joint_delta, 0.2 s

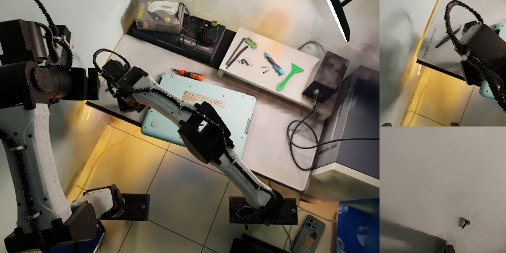R joints 52 147 129 -59 0 34, 338 200 14, 14 17 -98, 32 -94 -12, 2. L joints 13 76 98 -85 6 12, 269 275 313, 46 0 -89, 0 -100 0, 94. Camera -15 10 892, 31 0 -95, 3 -100 1

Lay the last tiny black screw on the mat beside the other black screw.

R500500500500500500515
